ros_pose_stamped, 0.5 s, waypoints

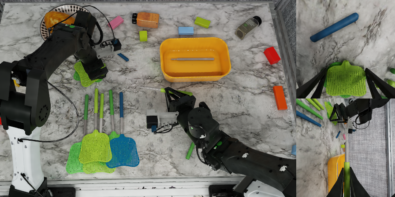R 298 -81 141, 85 45 -28, 32 -1 95, 12. L 456 159 20, 13 -19 -97, -90 -42 -4, 88. Camera 6 -4 850, 36 -2 -93, -2 -100 2
right_pose: {position: {x: 0.2979, y: -0.0812, z: 0.1413}, orientation: {x: 0.466, y: 0.649, z: 0.539, w: 0.267}}
right_gripper: {position: 0.0120}
left_pose: {position: {x: 0.4562, y: 0.1586, z: 0.0197}, orientation: {x: 0.838, y: -0.535, z: 0.103, w: 0.045}}
left_gripper: {position: 0.0880}

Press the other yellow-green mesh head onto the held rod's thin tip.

right_pose: {position: {x: 0.2998, y: -0.0691, z: 0.1417}, orientation: {x: 0.472, y: 0.645, z: 0.539, w: 0.266}}
right_gripper: {position: 0.0000}
left_pose: {position: {x: 0.3834, y: 0.1215, z: 0.1231}, orientation: {x: 0.697, y: -0.708, z: 0.087, w: 0.080}}
left_gripper: {position: 0.0474}
